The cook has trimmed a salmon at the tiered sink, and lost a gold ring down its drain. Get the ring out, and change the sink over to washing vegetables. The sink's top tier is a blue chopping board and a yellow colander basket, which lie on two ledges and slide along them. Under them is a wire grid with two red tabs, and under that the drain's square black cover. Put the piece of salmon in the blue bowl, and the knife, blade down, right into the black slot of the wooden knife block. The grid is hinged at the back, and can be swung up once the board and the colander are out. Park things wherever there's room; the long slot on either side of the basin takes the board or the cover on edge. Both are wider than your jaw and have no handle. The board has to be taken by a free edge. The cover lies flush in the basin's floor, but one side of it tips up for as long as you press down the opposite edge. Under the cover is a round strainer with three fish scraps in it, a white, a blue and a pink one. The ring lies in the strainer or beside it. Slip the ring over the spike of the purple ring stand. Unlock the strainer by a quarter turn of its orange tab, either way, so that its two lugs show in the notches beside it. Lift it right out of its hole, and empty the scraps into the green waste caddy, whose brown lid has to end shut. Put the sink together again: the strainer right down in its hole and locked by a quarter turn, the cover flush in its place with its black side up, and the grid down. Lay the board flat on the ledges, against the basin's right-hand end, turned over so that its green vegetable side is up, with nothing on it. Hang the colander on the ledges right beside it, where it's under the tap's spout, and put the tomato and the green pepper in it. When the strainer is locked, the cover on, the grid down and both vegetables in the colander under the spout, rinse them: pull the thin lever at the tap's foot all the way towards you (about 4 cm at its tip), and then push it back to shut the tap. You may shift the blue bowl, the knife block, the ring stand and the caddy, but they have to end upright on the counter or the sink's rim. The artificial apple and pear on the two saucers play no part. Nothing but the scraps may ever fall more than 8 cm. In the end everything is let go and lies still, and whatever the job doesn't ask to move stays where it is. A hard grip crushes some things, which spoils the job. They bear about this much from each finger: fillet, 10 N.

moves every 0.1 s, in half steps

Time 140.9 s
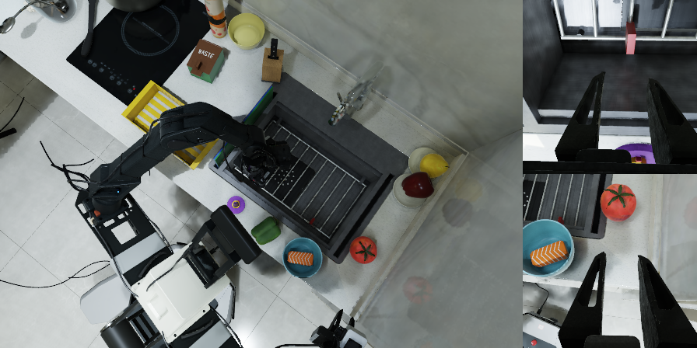C579 R551724213542561567585500447023 L494778307496600497579502438031

L500370577522500476500
L490376589522498476500
L484386600524498476500
L476416601523494480500
L471442594520494485500
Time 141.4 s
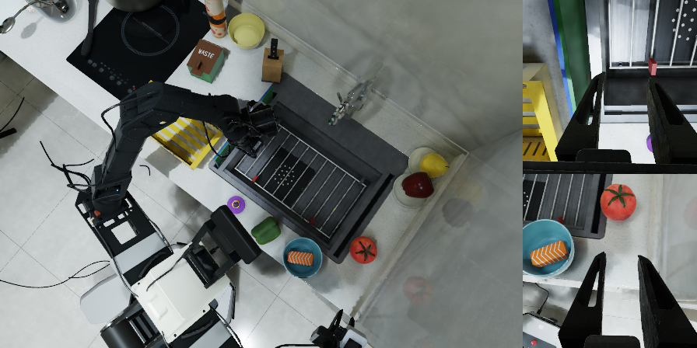C579 R551724213542561567585500447023 L491756328511598515577501437031

L471476584513492487500
L475500573507490488500
L484502543503492492500
L491496518
L499490504
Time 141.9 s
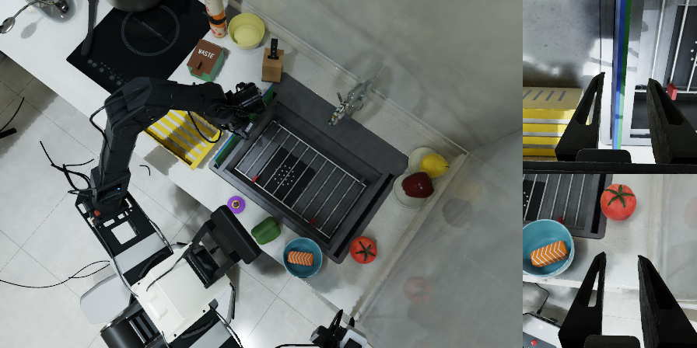C579 R551724213542561567585500447023 L487757339515597520580500440031

L502490501
L500492500
L500492500
L500494500
hold
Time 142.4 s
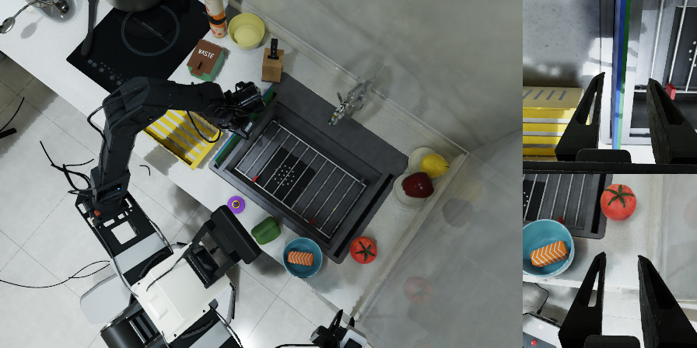C579 R551724213542561567585500447023 L487756339516597521580500441031

hold
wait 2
L505528507
L510556513
L506576515
L504584514498500506500
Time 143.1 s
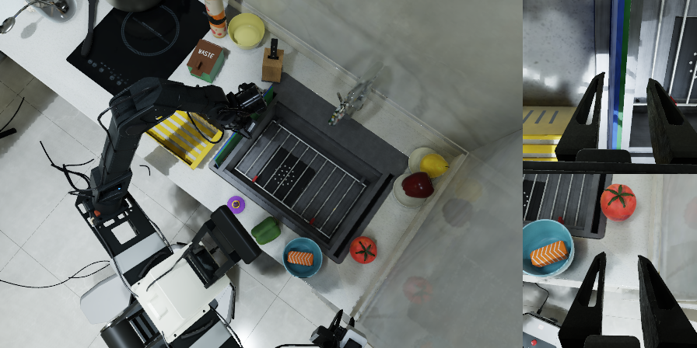C579 R551724213542561567585500447023 L489762341518596521580498440031

L501556508498500506469
L495528503499500504469
L497510500500500503483
L500504500500500500493
L500502500500500500493
L500502500500500500493
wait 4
L500468500
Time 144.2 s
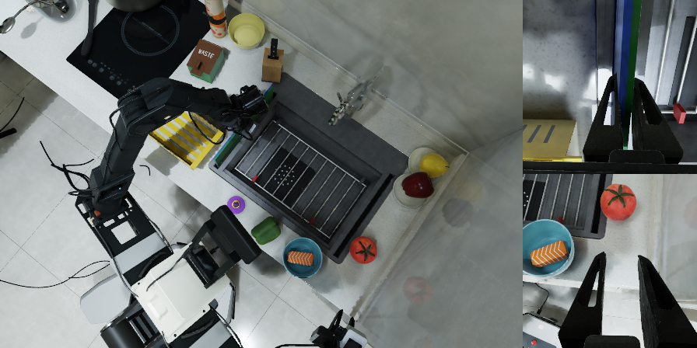C579 R551724213542561567585500447023 L489769342516597520580499440008

L500436500
L500400503
L505374507
L505360509504500495493
L504354508504500495493
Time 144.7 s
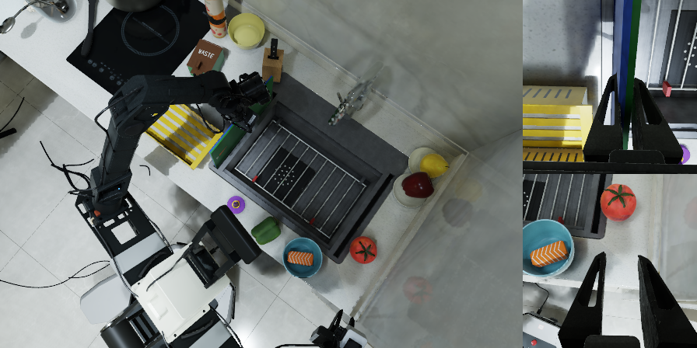C579 R551724213542561567585500447023 L489747342514597518580500440008

L506370505503498492493
L506390502503500492493
L522428489495500481493
L537460479490498471493
L560496461480498464493
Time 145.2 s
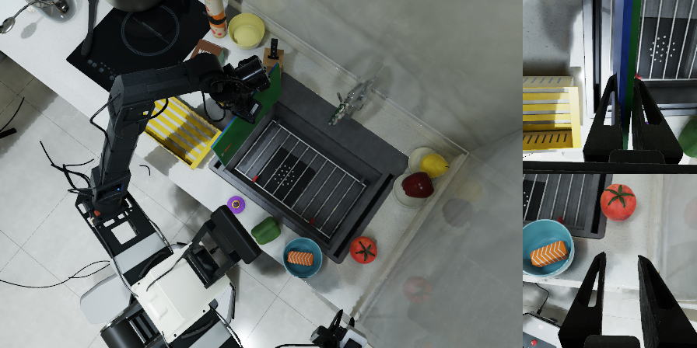C579 R551724213542561567585500447023 L495731339527595514580486442008

L575514447475496457493
L587532436472498455493
L590542429469502455493
L597546426469502455493
L599552428474502456493
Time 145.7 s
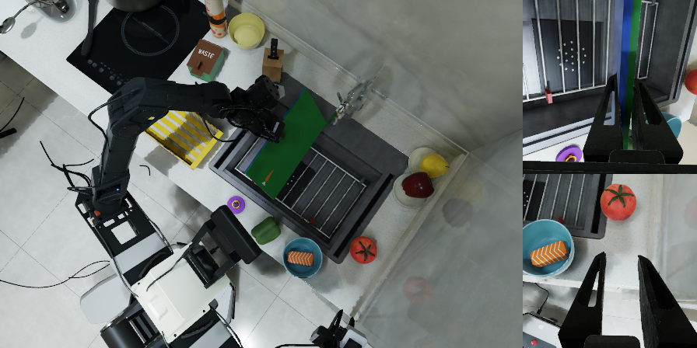C579 R551724213542561567585500447023 L518741323562578491567442453008

L598558425475500457493
L595562422472498458493
L594564417471502456493
L591568414470506458493
L574562421476514466493
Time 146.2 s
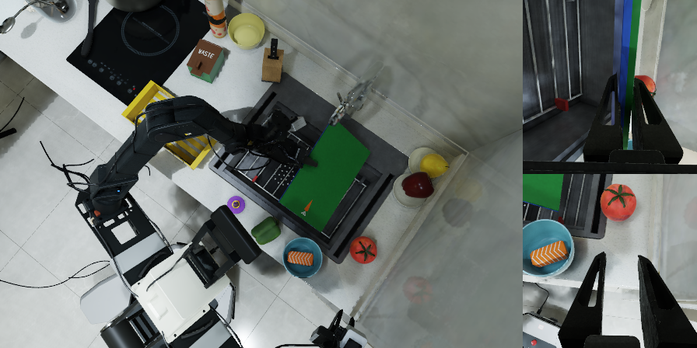C579 R551724213542561567585500447023 L541754305586546476538412471008

L558556431481520472493
L534530461490512484493
L518506487498504493493
L510484497
L510472503501500493493
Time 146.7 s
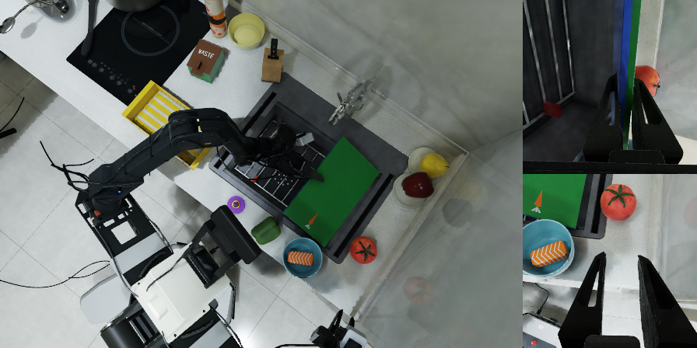C579 R551724213542561567585500447023 L546763298586538467531408474008

L509474502501500493493
L509474502501500493493
L507478501499500494493
L506484499
L503490500
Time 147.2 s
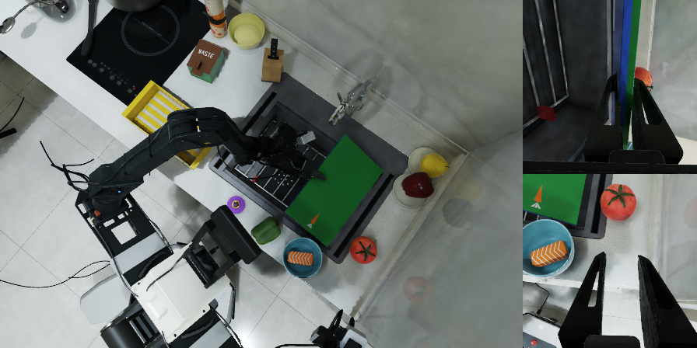C579 R551724213542561567585500447023 L547760299587536467528408474008

hold
hold
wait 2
L500514500498500496493
L500528503498500493493
L496542502
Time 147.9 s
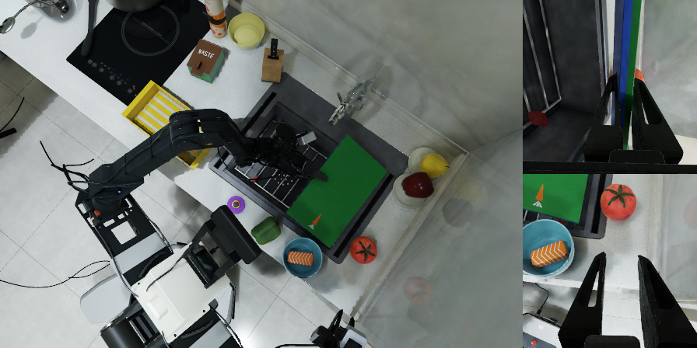C579 R551724213542561567585500447023 L548760298589531466523406475008

L492550501498500503493
L491536493
L490522487
L493518489496498505493
L496518492495498506493
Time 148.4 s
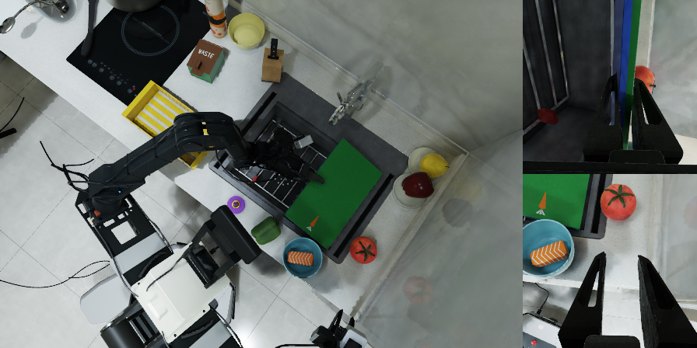C579 R551724213542561567585500447023 L546765297589531466524406477008

L498520496495498506493
L501520498495498506493
L510518497
L517514498
L512512497500498503529
